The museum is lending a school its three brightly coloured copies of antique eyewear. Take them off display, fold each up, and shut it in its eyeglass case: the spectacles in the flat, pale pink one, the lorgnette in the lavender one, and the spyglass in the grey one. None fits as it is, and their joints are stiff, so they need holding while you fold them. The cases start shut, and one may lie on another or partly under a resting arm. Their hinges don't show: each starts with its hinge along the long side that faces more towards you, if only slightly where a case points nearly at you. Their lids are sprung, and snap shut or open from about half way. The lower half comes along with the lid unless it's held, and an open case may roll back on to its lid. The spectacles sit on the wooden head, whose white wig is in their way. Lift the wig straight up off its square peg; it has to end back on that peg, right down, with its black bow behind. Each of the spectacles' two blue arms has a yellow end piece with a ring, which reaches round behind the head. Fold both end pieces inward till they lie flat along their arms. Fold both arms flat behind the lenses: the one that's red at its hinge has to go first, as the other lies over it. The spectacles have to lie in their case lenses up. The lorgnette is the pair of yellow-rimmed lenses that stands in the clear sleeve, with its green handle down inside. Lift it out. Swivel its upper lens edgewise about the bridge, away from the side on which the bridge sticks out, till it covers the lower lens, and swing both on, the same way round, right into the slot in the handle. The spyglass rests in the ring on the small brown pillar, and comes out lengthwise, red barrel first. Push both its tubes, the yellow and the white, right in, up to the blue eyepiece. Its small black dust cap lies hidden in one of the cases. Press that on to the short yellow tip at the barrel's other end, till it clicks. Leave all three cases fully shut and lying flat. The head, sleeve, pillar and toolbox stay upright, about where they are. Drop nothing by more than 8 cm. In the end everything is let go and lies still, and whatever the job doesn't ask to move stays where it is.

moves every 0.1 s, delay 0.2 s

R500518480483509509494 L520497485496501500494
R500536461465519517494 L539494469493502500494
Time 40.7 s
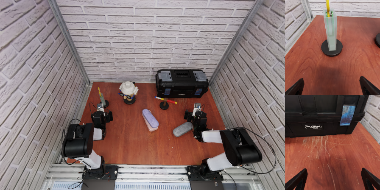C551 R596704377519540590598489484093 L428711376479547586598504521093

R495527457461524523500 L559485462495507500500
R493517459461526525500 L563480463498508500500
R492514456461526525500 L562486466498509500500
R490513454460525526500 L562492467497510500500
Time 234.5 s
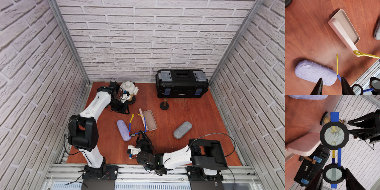C551 R501691330479513597449414501037 L476690362545589502582460460031

L504492495499502497500
L504492495499502497500
L504492496500502497500
L503493498
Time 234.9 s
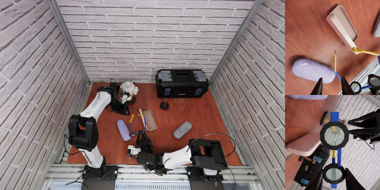C551 R501691330479513597449414501037 L476690360545589499582458460031

L502495499
L501496500
L500497501
L500498501
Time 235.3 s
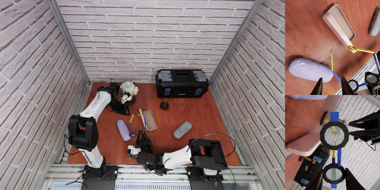C551 R501691330479513597449414501037 L477689359547588498580456459031

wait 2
L505510499500499500500
L511520498
L514529497499498500500
L514533498498497500500
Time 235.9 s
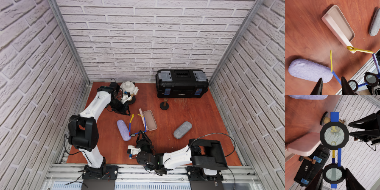C551 R501691330479513597449414501037 L478689359548588498580456459031

L511528502499497500500
L510525504500497500500
L507522504499497500500
L505522502498497500500
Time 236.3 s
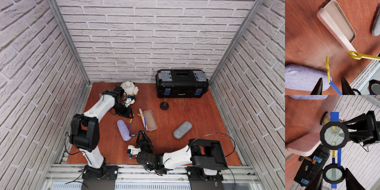C551 R501691330479513597449414501037 L482696358548588497579455458031

L502518501498497501500
L500517500497498501500
L499515499497498501500
L498514499496498501500
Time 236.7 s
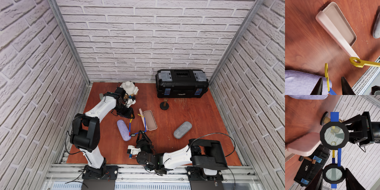C551 R501691330479513597449414501037 L484698359549587499579455458031

L498515498496498502500
L498515497496498502500
L498513497496498501500
L498508498
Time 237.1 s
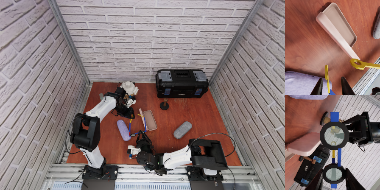C551 R501691330479513597449414501037 L484699359549587499579455459031

L499503501
hold
hold
hold
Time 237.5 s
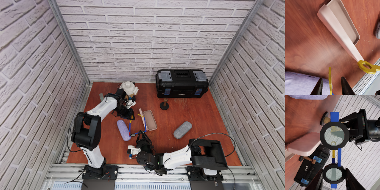C551 R501691330479513597449414501037 L484702358548587497580454461031

hold
L500500500500500501476
L499499500500500501476
L499499500500500501489
L499499501
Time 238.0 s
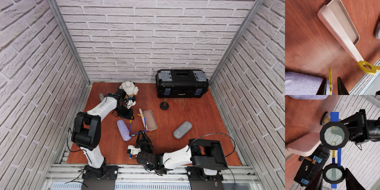C551 R501691330479513597449414501037 L484702358548587497580454461011

L501499499505508500500
L503498498509515500500
L504497497513522500500
L505496496515526500500
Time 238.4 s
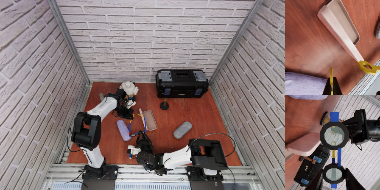C551 R501691330479513597449414501037 L484702358548588497579456457004

L505495495516528499500
L504495494517528499500
L503494493518529499500
L503494493518529499500
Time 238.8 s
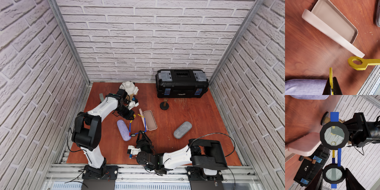C551 R501691330479513597449414501037 L486702358548588497568461438004

R500498500 L503493493518528499500
R500498500 L503493493517526499500
R500498500 L501494494514521499500
R500498500 L501494495512517500500
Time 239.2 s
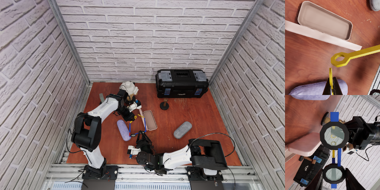C551 R501692330479514597448415501037 L487702356548588496547471416004

R500498500 L500494496509512500500
R500498500 L500495497507508500500
R500498500 L499494498505505500521
L499494498504503500520
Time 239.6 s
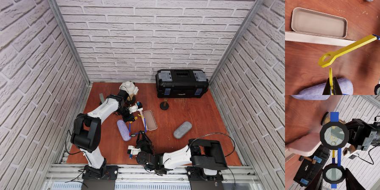C551 R501692330479514597448414501037 L487702355548588496537477410004

L499494498504503500511
L500494498503502499500
R501502500 L494483498503502499500
R501502500 L487471498503502499500
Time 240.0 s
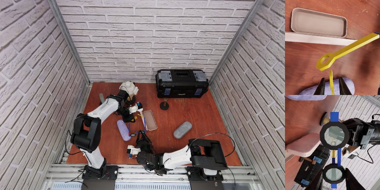C551 R500691330478513597451413500037 L487702355547588497535478409023

R501502500 L485462498503507498500
R501502500 L484456502503512497500
R501502500 L490460500502522496477
L495467495499529495477
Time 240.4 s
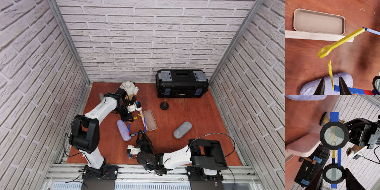C551 R500691330478513597451413501037 L483694356547588498531481407023

L499482490496529496492
L499490487494525496500
L499493485495516496500
L500493488496510496500
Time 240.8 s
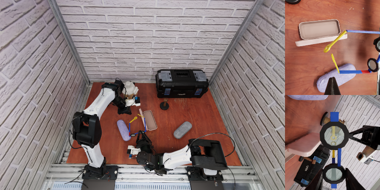C551 R500691330479513597449414501038 L482687359546588490509484402000

L500494491497505497500
L501494495497502497500
L502494497498501497500
L502495498498500497500
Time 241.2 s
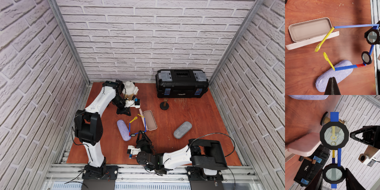C551 R501691330479513597449414501038 L481686356545588483498482402000

L501496498498500497500
L501498499
hold
hold
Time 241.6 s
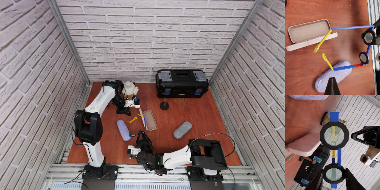C551 R501691330479513597449414501038 L481685356547586482497481402000

hold
hold
hold
L505510510
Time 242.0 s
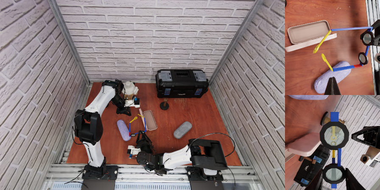C551 R501691330479513597449414501038 L482685355548586481497480402000

L510519520499499500500
L511521523
L511519522500498499500
L508508513
L507501508503499499500
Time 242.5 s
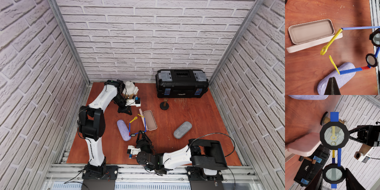C551 R501691330479513597449414501038 L483690360548585479498477403000

L512509505503499499500
L517520503
L520527502
L519530500
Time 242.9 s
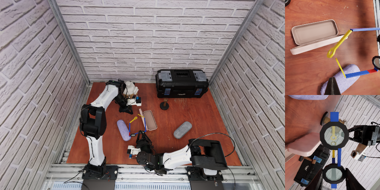C551 R501691330479513597449414501038 L485692362549585480498478402000

L515524503
L511519504
L507513504
L505509502
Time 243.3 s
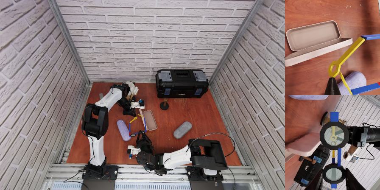C551 R501691330479513597449414501038 L490700362549585480498479402000

L506505489
L508504476
L507501466
L506492466
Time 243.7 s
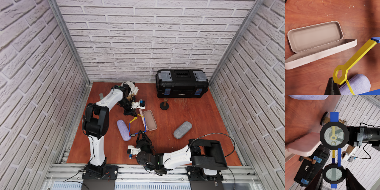C551 R501691330479513597449414501038 L491702361549585480499478402000

L502489469505499498500
L498493470504499499500
L493500470
L490505471
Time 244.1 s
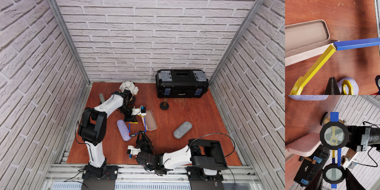C551 R500691330478513597449414500038 L491702350548585479498477403000

L486507477
L485507483503499499500
L488505491504499499500
L490504496504500499500
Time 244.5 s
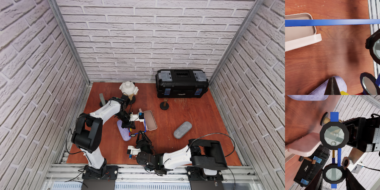C551 R500691330478513597449414500038 L488705340548585478498475403000

R502499501 L492503498503500501500
R502499501 L493503498503500502500
R502498501 L493503498502500502500
R502498501 L493503498502500503500
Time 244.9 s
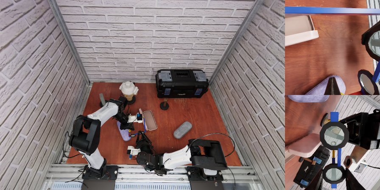C551 R500692330477514596449414500038 L487705339551583479498477403000

R502498501 L492491498502500503500
R502498500 L492479499502500503500
R502499500 L489469503502500503500
L487461508503500502500
L492465518502500502500
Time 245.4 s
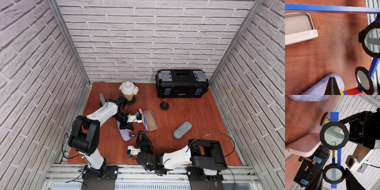C551 R501691330479513597449414501038 L486702339551584479498477403000

R497500500 L496471525
R497500499 L506481536
R497500499 L511492543498501503500
R497500499 L513497543497501503500
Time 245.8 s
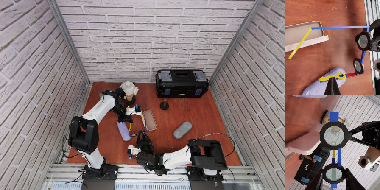C551 R501691330480513597449414501038 L486689350551584483499481402000

R498500500 L514497541498501503500
R498500499 L511496529
L507497519498500502500
L504500505497500503500
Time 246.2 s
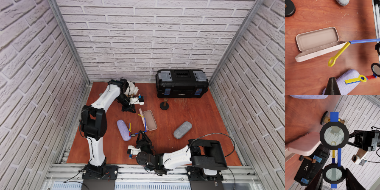C551 R501691330479513597449414501038 L490688366551584484499482402000

L502501500497500503500
L501503497498500502500
L501503498
L502504499
